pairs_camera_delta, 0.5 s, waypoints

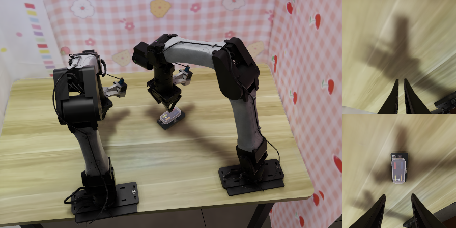R -20 -31 1162, 2 64 77, 66 57 -49, 52. L -241 7 1176, 0 63 78, 65 59 -48, 13. Camera 980, 0 -62 -78

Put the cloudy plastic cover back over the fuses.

R: position x=+1 y=-1 z=-6 rotation rx=+0.0 ry=+0.0 rz=+0.5 grip=+1 | L: position x=-1 y=+0 z=+0 rotation rx=-0.2 ry=-0.1 rz=-0.1 grip=-1
